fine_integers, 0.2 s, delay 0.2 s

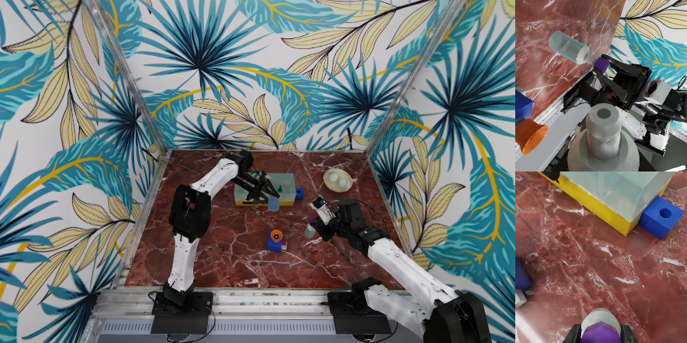R 260 -177 114, 53 44 -72, 63 -77 -1, 30. L 319 -14 186, -38 -85 -38, 24 -48 84, 40. Camera -106 55 889, 62 -1 -78, 0 -100 1
26018,-17678,11402,-25452,-9076,-10134,2964,31874,-1360,18644,19996,117,-5566,4003

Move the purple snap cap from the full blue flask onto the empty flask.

26132,-17651,10589,-25437,-9095,-10137,1924,31878,-1362,18638,19998,140,-5580,2922
